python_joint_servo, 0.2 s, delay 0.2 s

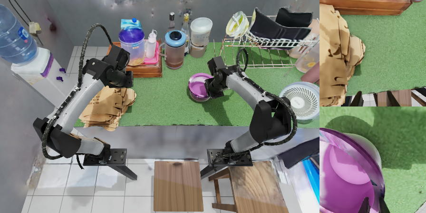R joints 16 87 65 -54 0 91, 304 -221 114, 24 7 -97, -93 -26 -25, 13. L joints -28 78 83 -69 -5 -27, 281 179 245, 44 -13 -89, -2 -99 13, 30. Camera -187 14 901, 47 2 -88, 1 -100 -2
right.servo_j([0.284, 1.522, 1.140, -0.939, 0.004, 1.583])
right.gripper.move(0.013)
left.servo_j([-0.491, 1.357, 1.450, -1.199, -0.095, -0.475])
left.gripper.move(0.030)

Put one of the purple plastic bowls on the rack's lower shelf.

right.servo_j([0.284, 1.525, 1.118, -0.926, 0.005, 1.583])
right.gripper.move(0.014)
